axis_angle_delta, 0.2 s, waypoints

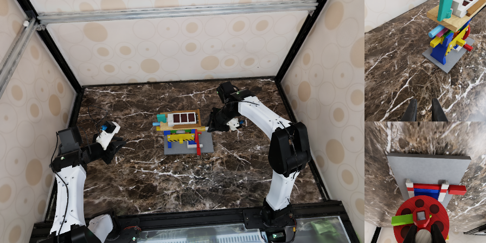R 364 -109 115, 4 44 -90, -100 1 -4, 15. L 278 253 201, 57 -63 -53, -74 -67 0, 19. Camera -113 46 927, 54 -4 -84, -7 -100 0

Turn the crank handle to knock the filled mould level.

right position: 3.3 -0.1 -0.2; rotation: 0.29 -0.93 -0.21 4.3; gripper: 1.3
left position: 0.0 0.0 0.0; gripper: 1.9
